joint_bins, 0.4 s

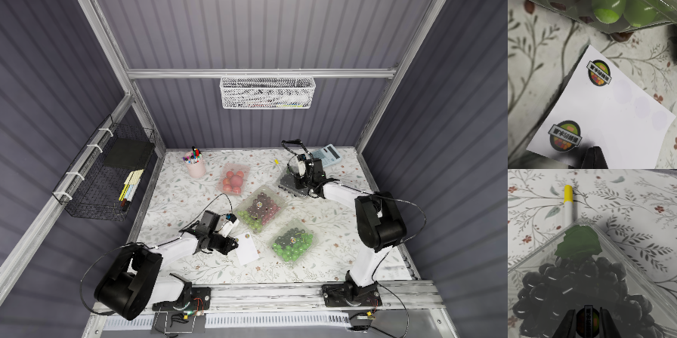R joints 15 106 65 -2 1 0, 476 -175 88, 70 18 -68, 25 -97 0, 19. L joints -25 76 23 -12 32 -2, 184 120 15, 11 -64 -76, -53 -69 50, 0. Camera -118 47 879, 64 -1 -77, -2 -100 0

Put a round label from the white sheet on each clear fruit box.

128 128 128 129 127 128 25 127 127 128 133 130 126 0
